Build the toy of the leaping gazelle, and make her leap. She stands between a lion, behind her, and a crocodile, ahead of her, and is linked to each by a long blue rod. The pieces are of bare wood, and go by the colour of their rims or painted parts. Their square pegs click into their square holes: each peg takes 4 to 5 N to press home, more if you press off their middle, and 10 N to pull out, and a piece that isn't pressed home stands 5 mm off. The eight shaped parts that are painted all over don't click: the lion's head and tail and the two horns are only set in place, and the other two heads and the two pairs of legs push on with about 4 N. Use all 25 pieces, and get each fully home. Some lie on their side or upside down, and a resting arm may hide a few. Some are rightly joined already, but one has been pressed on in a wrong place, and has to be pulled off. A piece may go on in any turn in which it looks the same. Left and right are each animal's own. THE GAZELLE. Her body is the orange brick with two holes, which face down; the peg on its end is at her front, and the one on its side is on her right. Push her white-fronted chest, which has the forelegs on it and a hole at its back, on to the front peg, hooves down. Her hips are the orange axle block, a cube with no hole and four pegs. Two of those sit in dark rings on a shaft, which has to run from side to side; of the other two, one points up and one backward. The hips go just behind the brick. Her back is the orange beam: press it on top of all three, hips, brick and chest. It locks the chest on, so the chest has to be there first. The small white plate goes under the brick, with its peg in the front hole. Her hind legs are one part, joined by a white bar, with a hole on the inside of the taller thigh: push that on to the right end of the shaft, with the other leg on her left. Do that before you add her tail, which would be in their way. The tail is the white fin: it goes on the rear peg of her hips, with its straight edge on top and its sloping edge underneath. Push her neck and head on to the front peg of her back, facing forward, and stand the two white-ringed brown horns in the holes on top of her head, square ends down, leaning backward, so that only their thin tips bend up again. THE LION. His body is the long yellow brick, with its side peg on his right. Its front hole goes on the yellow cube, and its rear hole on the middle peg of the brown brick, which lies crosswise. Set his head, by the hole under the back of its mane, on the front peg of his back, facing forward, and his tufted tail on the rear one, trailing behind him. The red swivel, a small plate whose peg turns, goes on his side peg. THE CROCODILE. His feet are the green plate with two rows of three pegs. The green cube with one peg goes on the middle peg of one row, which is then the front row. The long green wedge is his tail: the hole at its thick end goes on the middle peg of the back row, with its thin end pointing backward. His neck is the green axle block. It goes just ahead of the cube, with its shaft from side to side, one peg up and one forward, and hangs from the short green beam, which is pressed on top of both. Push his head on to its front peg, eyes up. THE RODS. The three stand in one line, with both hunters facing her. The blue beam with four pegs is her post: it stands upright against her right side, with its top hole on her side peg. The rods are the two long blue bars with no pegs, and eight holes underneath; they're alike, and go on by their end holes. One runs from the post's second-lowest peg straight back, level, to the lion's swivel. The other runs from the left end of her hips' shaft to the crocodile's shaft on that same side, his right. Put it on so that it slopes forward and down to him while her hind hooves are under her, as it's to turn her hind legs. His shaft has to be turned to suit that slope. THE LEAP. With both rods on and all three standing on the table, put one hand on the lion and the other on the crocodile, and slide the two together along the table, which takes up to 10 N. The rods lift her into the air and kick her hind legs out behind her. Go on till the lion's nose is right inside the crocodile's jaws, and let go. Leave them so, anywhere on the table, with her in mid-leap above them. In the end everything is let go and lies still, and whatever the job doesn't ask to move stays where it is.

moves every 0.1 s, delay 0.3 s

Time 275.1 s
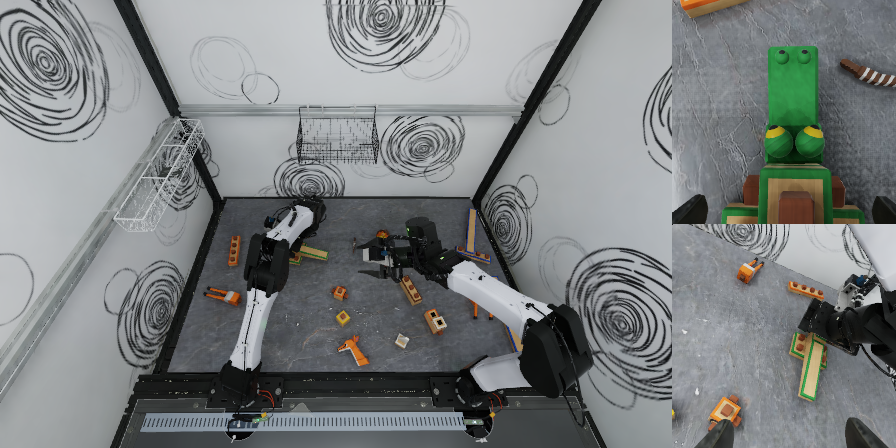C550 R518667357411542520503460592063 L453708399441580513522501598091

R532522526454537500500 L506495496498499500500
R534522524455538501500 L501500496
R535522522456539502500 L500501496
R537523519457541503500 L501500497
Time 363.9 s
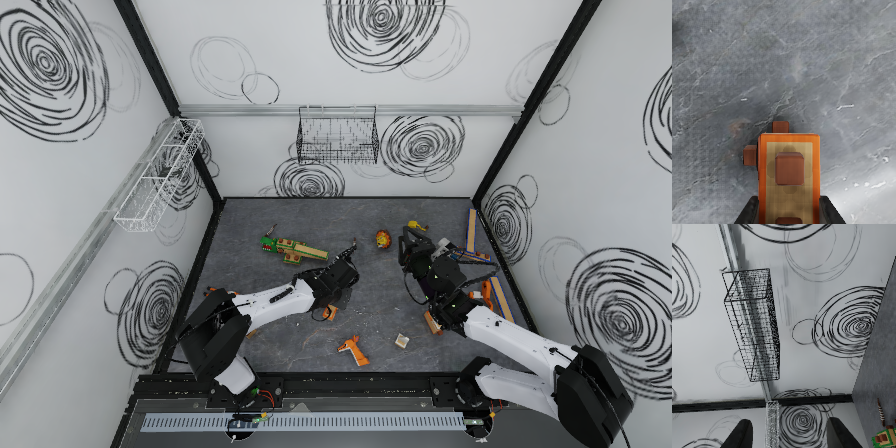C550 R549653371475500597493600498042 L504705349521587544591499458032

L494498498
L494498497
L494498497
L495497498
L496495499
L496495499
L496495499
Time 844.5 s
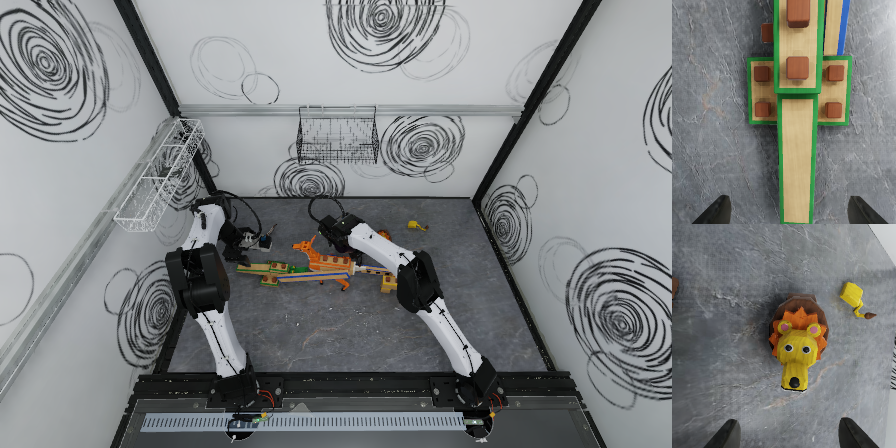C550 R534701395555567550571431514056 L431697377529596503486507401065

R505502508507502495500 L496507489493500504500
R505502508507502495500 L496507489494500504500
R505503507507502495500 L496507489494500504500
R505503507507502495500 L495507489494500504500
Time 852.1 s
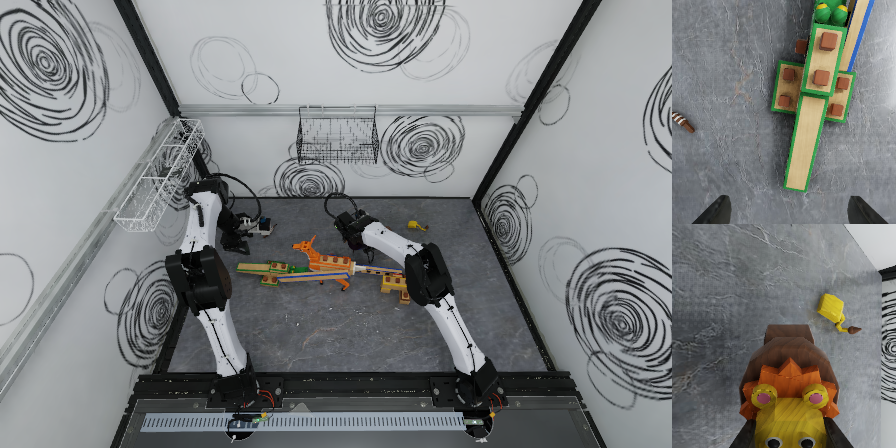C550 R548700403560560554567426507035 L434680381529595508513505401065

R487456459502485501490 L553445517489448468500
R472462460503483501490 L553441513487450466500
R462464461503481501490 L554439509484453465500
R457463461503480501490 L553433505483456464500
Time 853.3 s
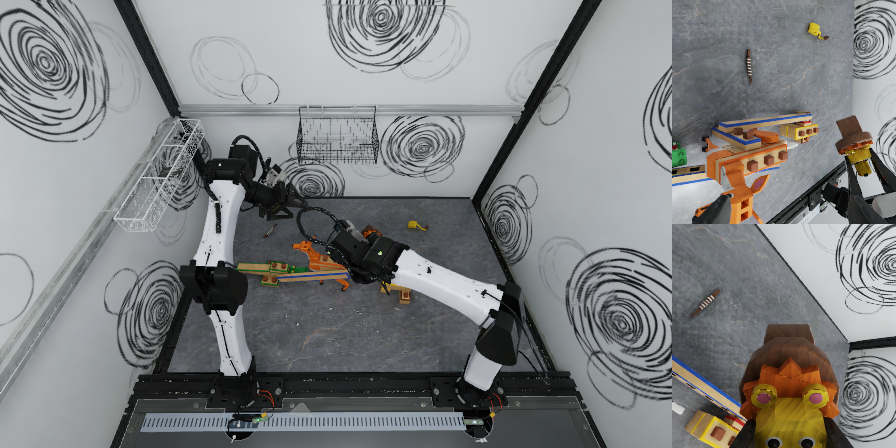C550 R525657363518554582561428534035 L478642383574565520566425503065

R443493488506484506490 L508514461480496493500
R444507496505488503490 L504523462483498496500
R445518500503490501490 L503520466487500497500
R459516500501493500490 L504504480497500497500
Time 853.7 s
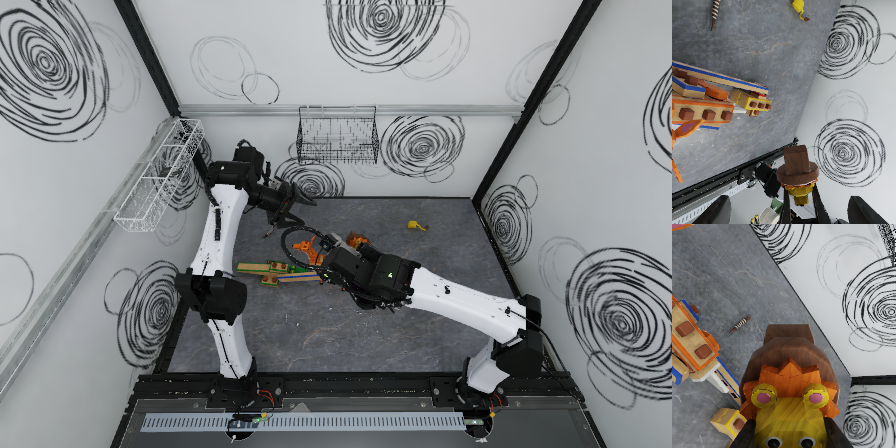C550 R515649353499550586556428542035 L483642371579561509555424536065

R472508499501495502490 L504491491504500497500
R481498498501497504490 L505483499508500496500
R484496498501497504490 L505481500509501496500
R486497497501498504490 L505482500509501497500
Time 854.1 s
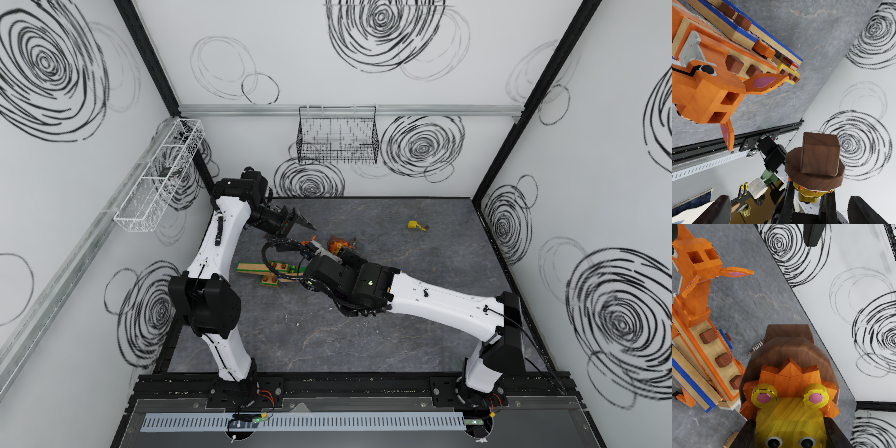C550 R505655354495549587550426545035 L482652363578563498555433550065

R486497497501498504490 L505483500508501497500
R486498497500498504490 L504483500508501497500
R487498497500498503490 L504483500508501497500
R487498497500498503490 L504483500508501497500
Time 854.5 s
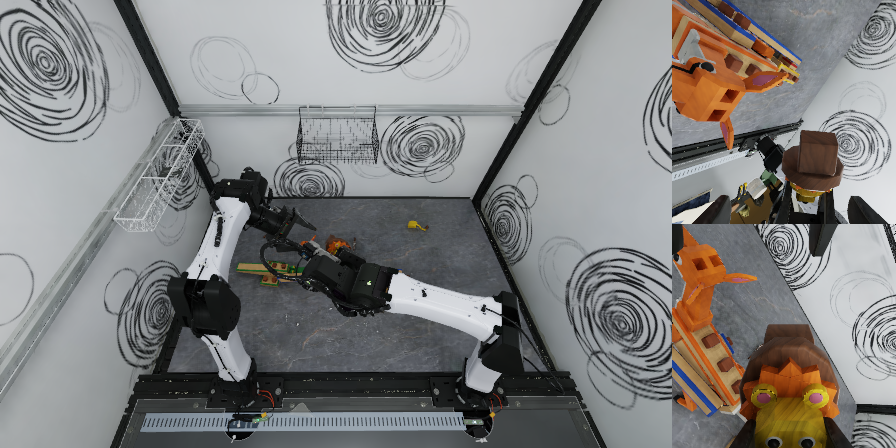C550 R504654354495549587551426544035 L482652363578563499555432549065

R487498497500498503490 L504483500508501497500
R487498497500498503490 L504483500508501497500
R487498497500498503490 L504484500508501497500
R487499497500498503490 L503486501507501498500
R490501498 L502490501505500498500
R494502500 L501495503504500499500
R496501501 L501497502
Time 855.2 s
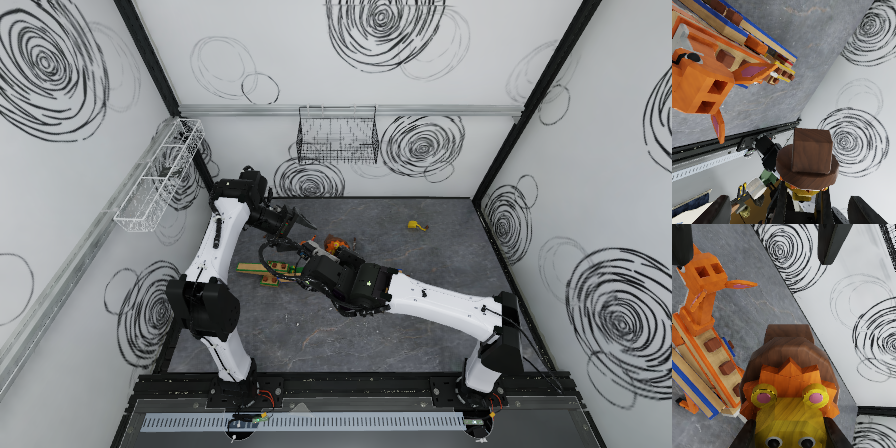C550 R502653353493548587552427545035 L483649362579561501554430547065

R497501501 L501498501
R497501501
R497501501
R497501501
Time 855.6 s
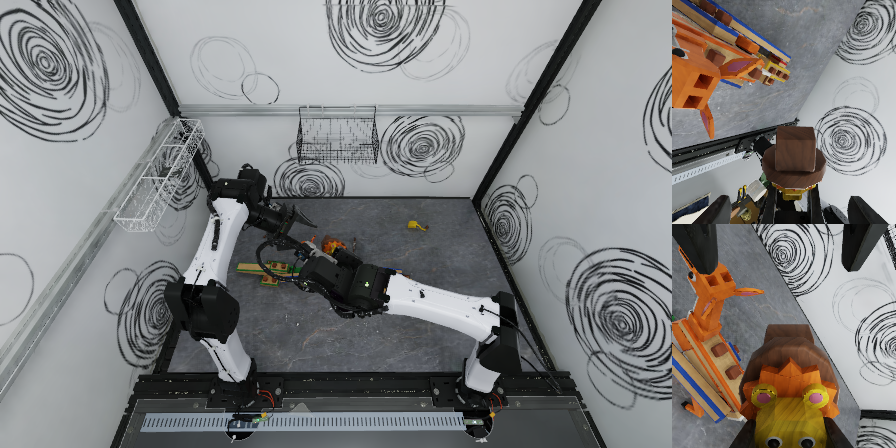C550 R502654353492548587552427545035 L483648363580561502553428545065

R498501501
R498501501
R498501500
R498501500
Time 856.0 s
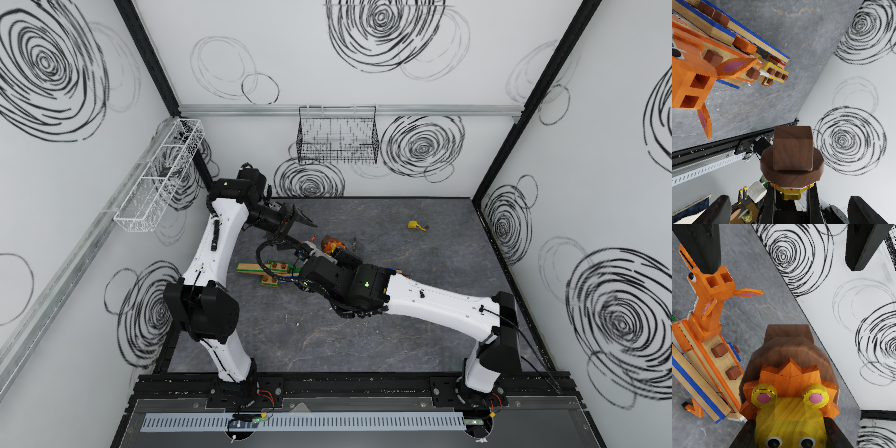C550 R501654353492548587552427545035 L483647363580560503553428544065

R498501501
hold
hold
hold
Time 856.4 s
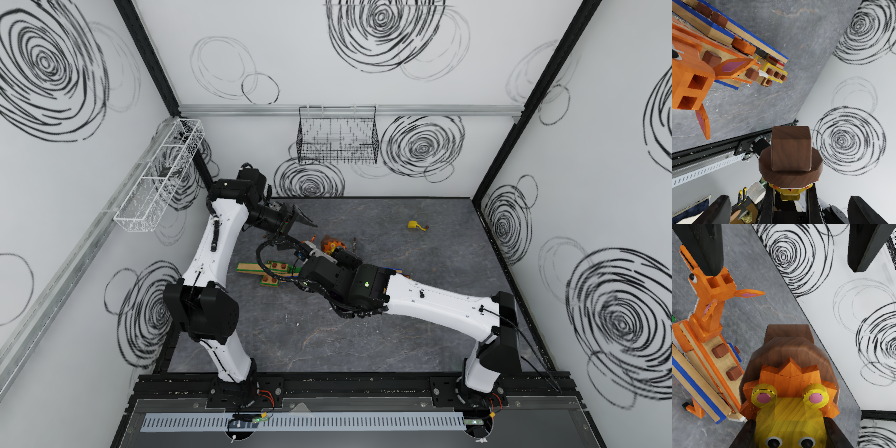C550 R501654353492548587552427545035 L484647363580560503553427544065

L504503502
L508506503
L513509504499500501500
L514509505
L510506505
L507507505
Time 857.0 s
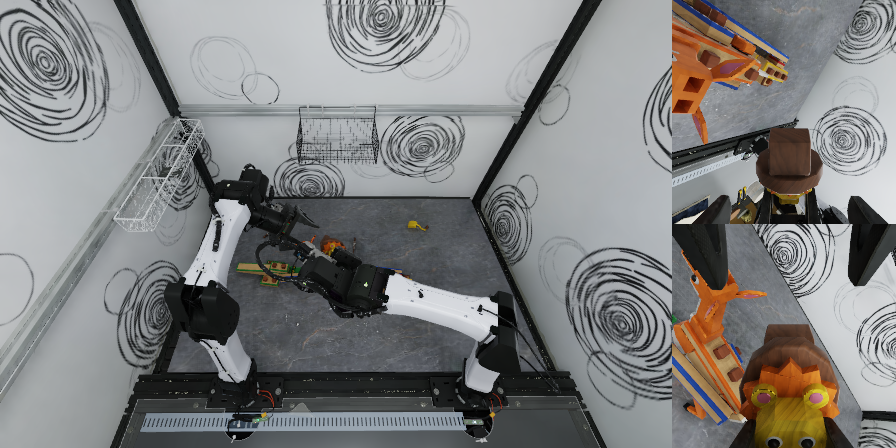C550 R501654353492548587552428545035 L486649363580560501553428545065

L505506505
L506507505
L505506505
L504507505502499502500
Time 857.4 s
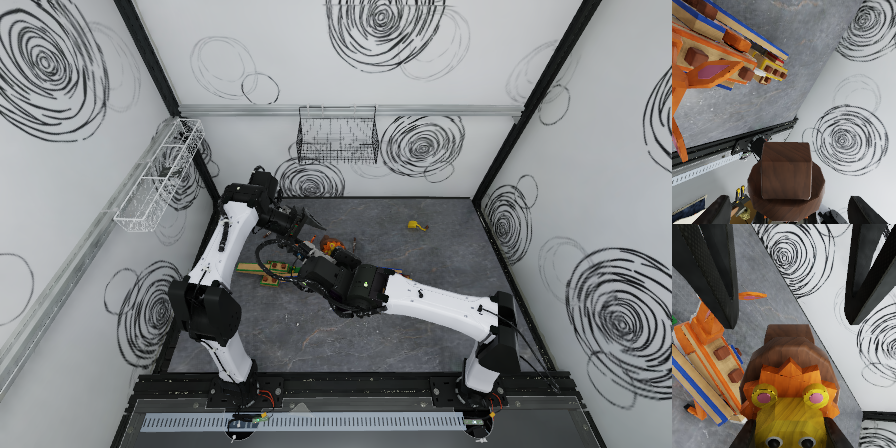C550 R501654353491548587552428545035 L490651363580560500553428545065

L504507505502498502500
L504507505502498502500
L503505505502498503500
L500503506502498503500
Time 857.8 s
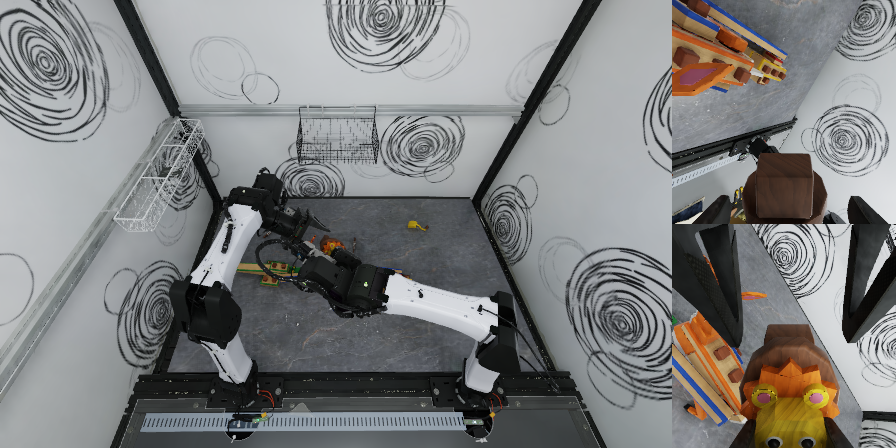C550 R501654353491548587552428545035 L492653363581559500553428545065

L498503506502498503500
L497503505502499503500
L497503504502499503500
L497503504502499503500
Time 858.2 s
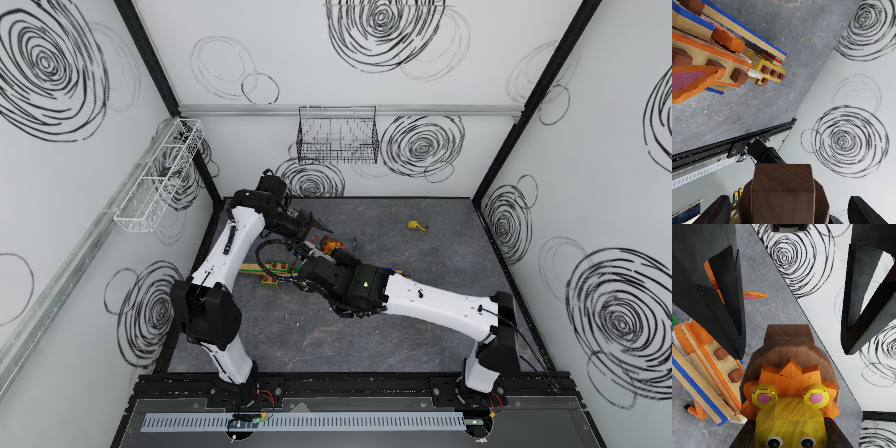C550 R501654353491548587552428545035 L494654363581559500552428545065

L497503504502499503500
L497503504502499503500
L497503504502499503500
L496503504501499503500
L497503503
L498502502
L498501502
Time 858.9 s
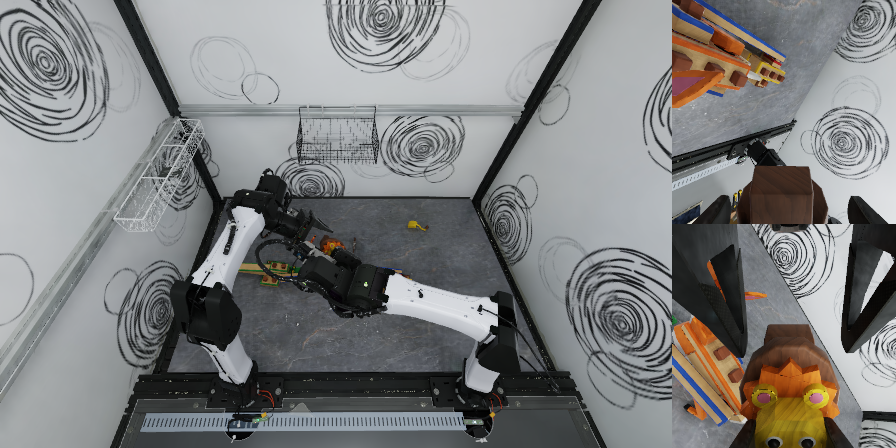C550 R501654353491548587552428545035 L494654363580559501553428545065

L498501502
L498501502
L498501502
L498501502
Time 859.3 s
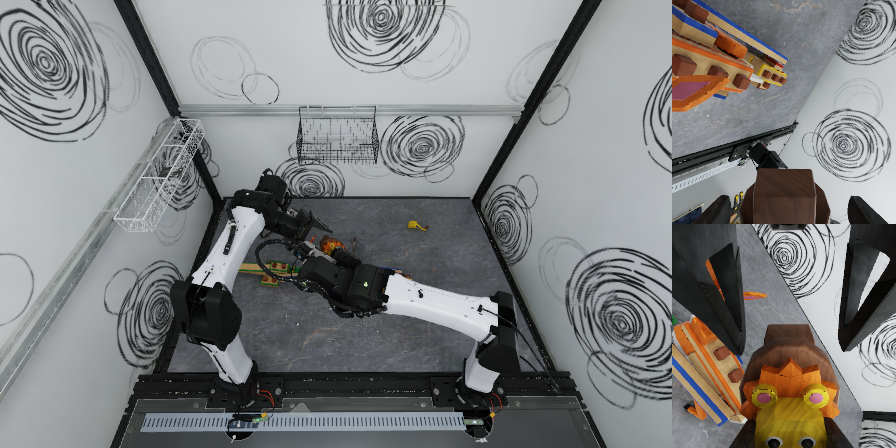C550 R501654353491548587552428545035 L494654363580560502553428545065

L499501502
L499500502
hold
L499500501501500500460
L499500501501500500460
L500500501501500500470
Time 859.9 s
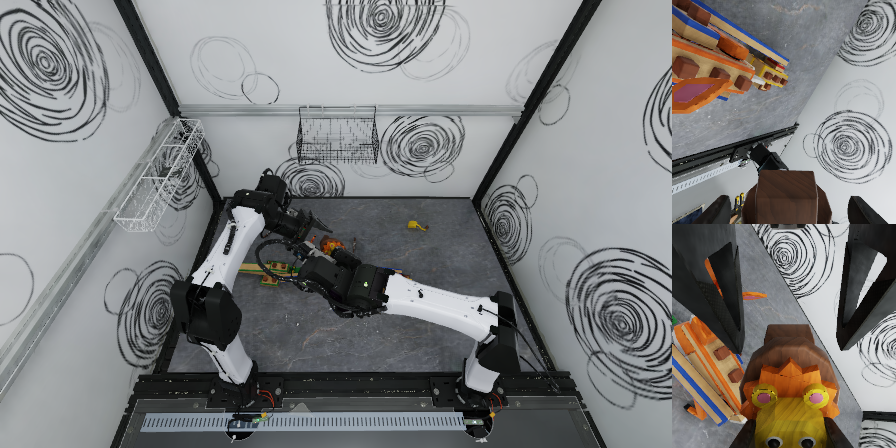C550 R501654353491548587552428545035 L493654363580561502553428545065

L500499501501500500486
L500499501501500500486
L500499501501500500486
hold
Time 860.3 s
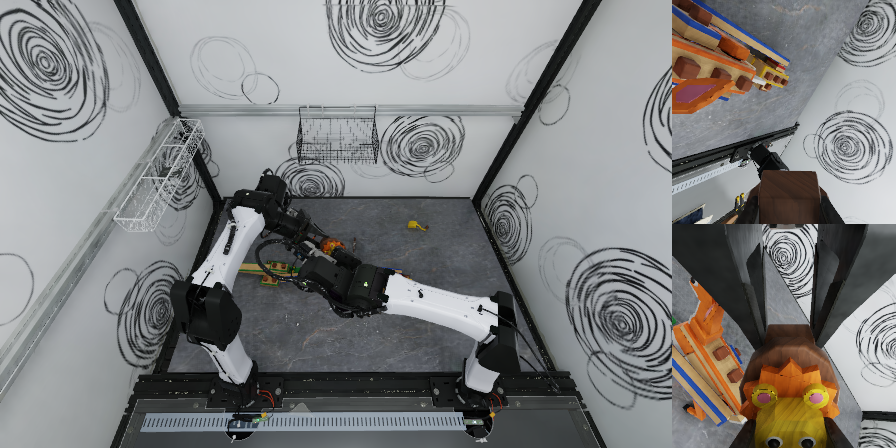C550 R501654353491548587552428545035 L493655363579561502554429545031

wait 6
R500500499500500500534
R500500499500500500534
R500500500500500500523
hold
hold
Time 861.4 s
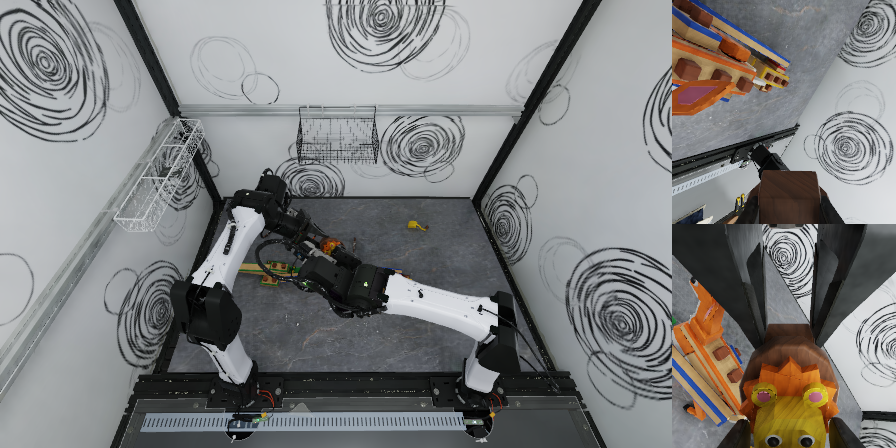C550 R501654353491548587552428545067 L493655364579561503554429545031

hold
R507496489500502498500 L499499500
R514491478499503497500 L498499501
R518483470499502497500 L499500500
R522477469500501496500 L499500500501502500490
R536470484500501496500 L507499499511512503490
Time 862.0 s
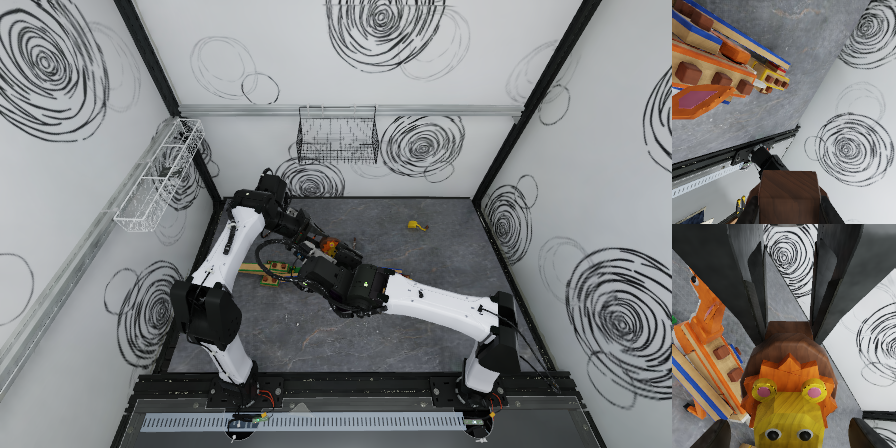C550 R501653351491549587552428546067 L493655364579561503554429544031

R550462499499501497500 L515498497521522505490
R564455508 L524498497530531508490
R571454513 L530502496534537509490
R572460509 L532505496536540510490
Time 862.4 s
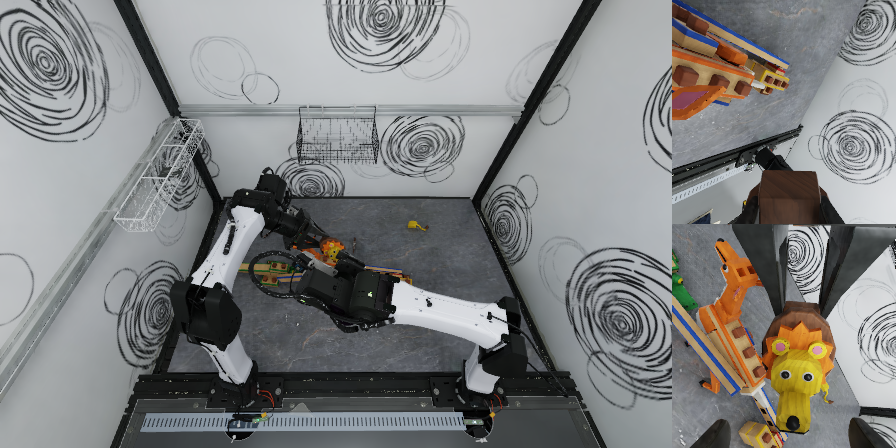C550 R505647343491552585548428549067 L494652364579562503558425532031

R570470505498498496500 L531506496537541510490
R569480499497497494500 L534509495535542509490
R568485496497497493500 L538513494533543507490
R568488490498497493500 L545525494528544506490
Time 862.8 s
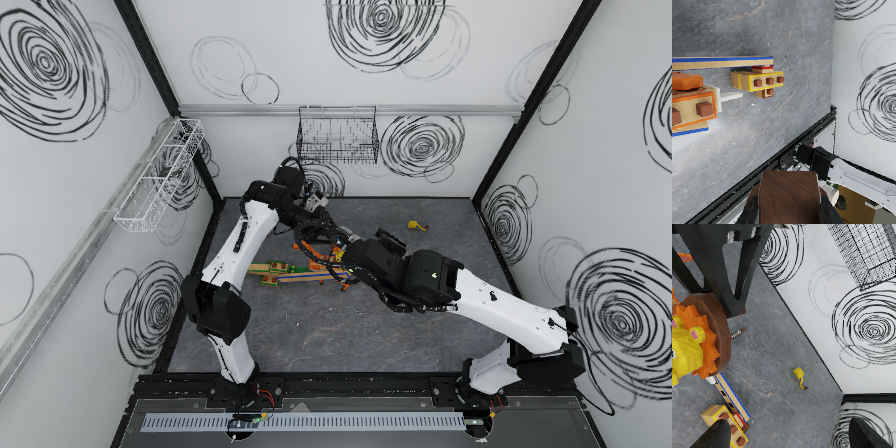C550 R524632347491549586554430546067 L504650362576565499564425486031

R567488486499497494500 L550535493524545505490
R560492484500497495500 L550546493520544505490
R553494484501498496500 L548552492518542505490
R532501490500499496500 L531558496517536510490
